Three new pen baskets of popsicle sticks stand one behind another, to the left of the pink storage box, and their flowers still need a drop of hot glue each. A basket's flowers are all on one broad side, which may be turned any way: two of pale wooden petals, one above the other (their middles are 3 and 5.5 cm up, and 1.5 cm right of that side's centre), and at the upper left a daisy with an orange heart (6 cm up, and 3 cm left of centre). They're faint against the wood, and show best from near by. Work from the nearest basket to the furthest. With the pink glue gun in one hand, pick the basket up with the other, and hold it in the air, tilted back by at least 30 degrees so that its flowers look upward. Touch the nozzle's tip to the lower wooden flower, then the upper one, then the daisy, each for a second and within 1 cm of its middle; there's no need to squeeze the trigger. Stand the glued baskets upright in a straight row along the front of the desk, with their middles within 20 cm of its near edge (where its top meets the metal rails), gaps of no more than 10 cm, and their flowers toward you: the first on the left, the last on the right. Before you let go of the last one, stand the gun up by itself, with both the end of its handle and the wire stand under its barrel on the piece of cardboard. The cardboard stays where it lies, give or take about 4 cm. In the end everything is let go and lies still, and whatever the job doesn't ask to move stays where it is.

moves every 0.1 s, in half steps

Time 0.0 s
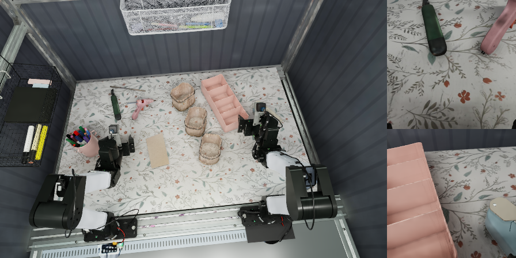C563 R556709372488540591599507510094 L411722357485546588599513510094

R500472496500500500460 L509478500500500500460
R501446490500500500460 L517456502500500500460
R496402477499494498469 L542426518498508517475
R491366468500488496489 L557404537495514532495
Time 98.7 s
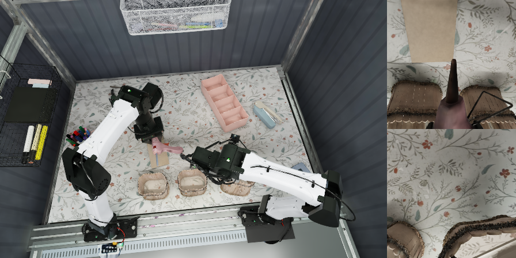C563 R523699309513592536596498470007 L458697338516598485593490535030

R469600506546452488494 L496522484439400481490
R468588516539466496494 L497528483436400483490
R468562525530482504494 L498526485434402484490
R476550523522490506494 L503522489437404485490
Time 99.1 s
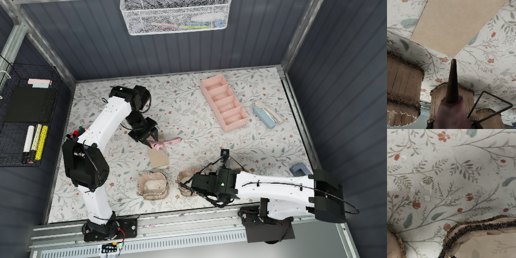C563 R521714308509586550599496488007 L454705338532590469565502576030

R481538520516496505494 L506516494438410484490
R488532516512498500494 L507516496438412484490
R492522514510498497494 L508512498438418484490
R497514511508498498494 L506512499438422484490
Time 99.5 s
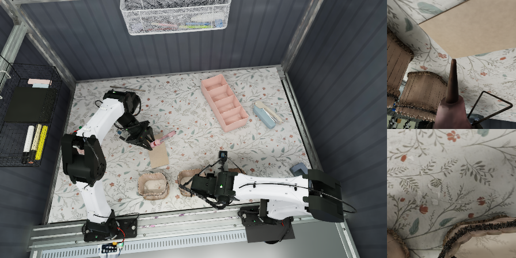C563 R519717309507585552599499488007 L452710338548580464534521592030

R500510509507498496494 L507508501441426485490
R502510508506498494494 L507506501441430485490
R504510507504498495494 L509502500443436484490
R504510507504498495494 L510500501445440483490
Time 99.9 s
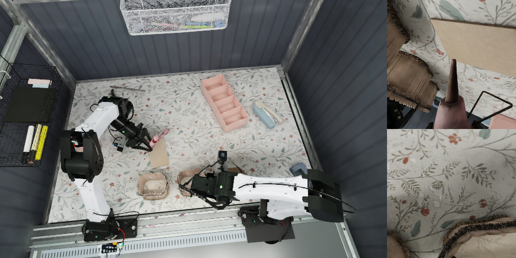C563 R519718309506584554599500489007 L450716339565568465501546589030

R505510504504498495494 L510498501446444485490
R504508503 L508496502447446484490
R503508501 L508498502450452484490
R503506498 L508500502452454483490
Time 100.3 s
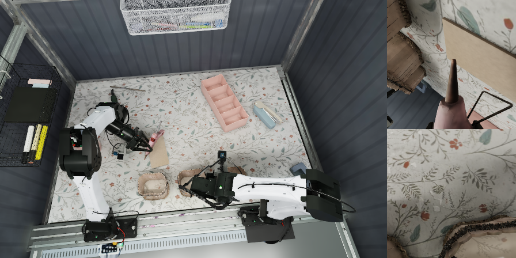C563 R519718310507582556599499490007 L449720339575558468483563576030

R503506498 L510506501463466486490
R504506495 L512508500473476488490
R503506496 L513498499482484489490
R504506495 L513488499487488489490
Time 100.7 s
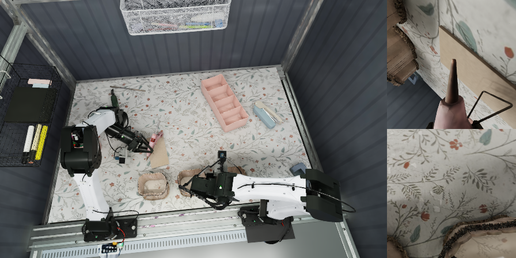C563 R519718310507582557599499490007 L449724339578554470478570568030

R504506495 L511480499488490491490
R504506495 L510476497488492491490
R504506495 L510476497488492491490
R504506495 L510476497488492491490
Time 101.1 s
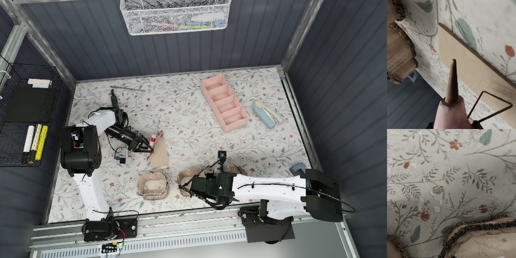C563 R519718310507582557599499490007 L449724340580553471478570567030

R504506495 L509478495489494492490
R504506495 L506482494490496494490
R504506495 L504488495494498497490
R504506495 L501492497
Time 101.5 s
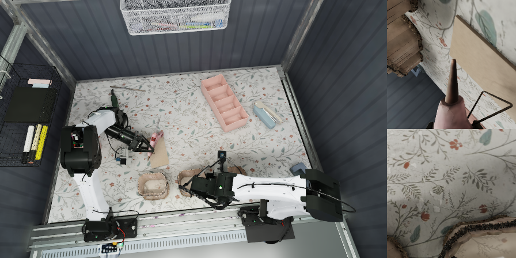C563 R519718310507582557599499490007 L450722339582549471478574564030

R504506495 L500496500
R504506495
R504506495
R504506495
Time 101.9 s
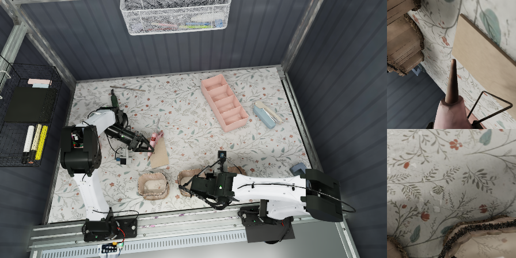C563 R519718310507582557599499490007 L450721339582549470478575563030

R504506495
R504506495
R504506495 L504502500503504501490
R504506495 L511504499
R504506495 L511506499
R504506495 L511508496501508502490
R504506495 L518510495503510501490
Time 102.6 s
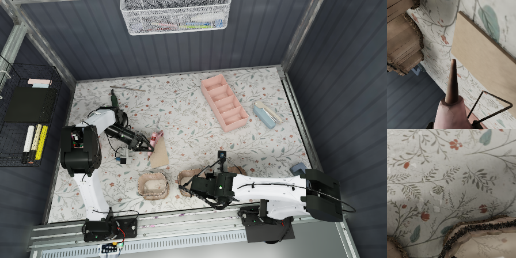C563 R519718310507582557599499490007 L450721339582549471478574563030

R504506495 L518510495503508501490
R504506495 L518512492500510500490
R504506495 L518514492502510499490
R504506495 L515512494502510499490
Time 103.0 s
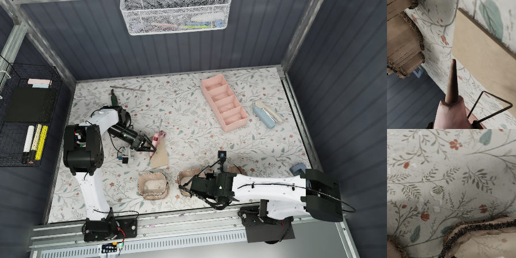C563 R519718310507582557599499490007 L452722339581549468480574564030

R504506495 L517512493503510501490
R504506495 L519510494504510500490
R504506495 L517508493503510501490
R504506495 L517512493503510501490
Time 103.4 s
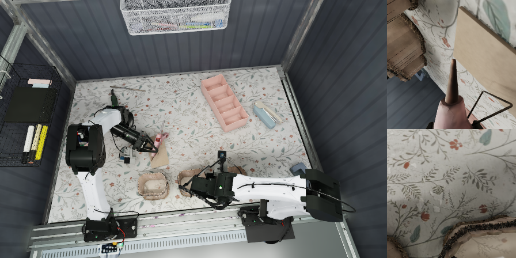C563 R519718310507582557599499490007 L454722338580549466482574564030

R504506495 L517514493503512501490
R504506495 L514512492503510501490
R504506495 L511514491503508501490
R504506495 L507514492503506501490
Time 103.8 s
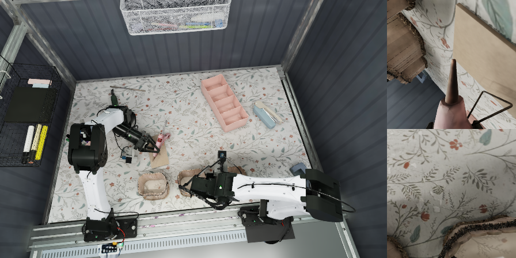C563 R519718310507582557599499490007 L456723338580549464484574565030

R504506495 L505516493503506501490
R504506495 L505520493503506501490
R504506495 L505522493503506501490
R504506495 L503524494503506501490
R504506495 L504526495504506500490
